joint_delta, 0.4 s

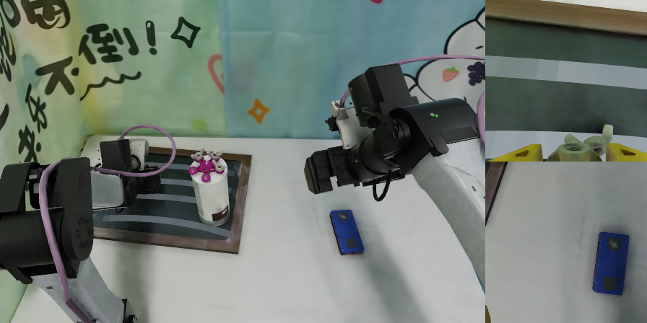R joints 18 71 82 -73 1 1, 262 -147 261, 44 13 -89, 29 -96 0, 90. L joints 11 96 40 14 6 2, 402 293 45, 73 4 -68, 9 -99 4, 34. Camera -118 -2 726, 65 5 -76, 7 -100 -1

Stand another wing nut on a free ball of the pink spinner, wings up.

R500500500500500500499 L472526687136463406496
